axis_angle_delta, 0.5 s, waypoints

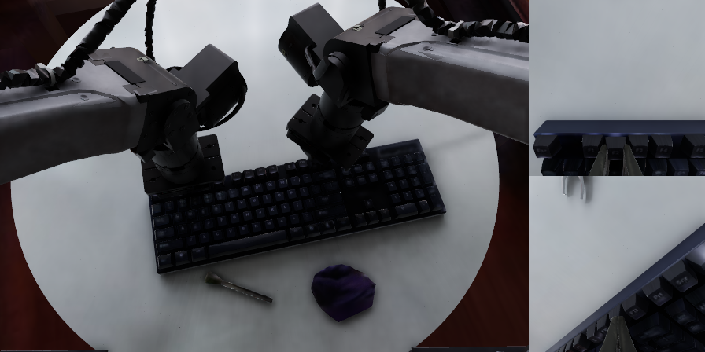R 310 -86 42, 3 9 -100, -61 -79 -9, 2. L 267 100 38, 5 2 -100, 21 -98 -1, 14. Camera 65 -1 555, 38 -1 -92, -1 -100 1

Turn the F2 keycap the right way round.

right position: -1.5 -0.9 -2.3; rotation: -0.60 0.80 0.00 4.8; gripper: 0.2
left position: -0.3 0.4 -0.8; rotation: 0.62 0.79 0.00 1.5; gripper: 2.7
